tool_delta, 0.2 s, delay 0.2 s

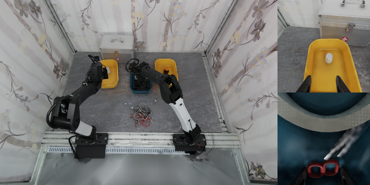R 17 945 546, 2 100 -4, 100 -2 5, 58. L -257 799 617, -9 52 85, 99 0 10, 44. Camera 963, 0 88 48, 100 0 0

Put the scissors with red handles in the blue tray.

R482512415500501501499 L500500500500500500501
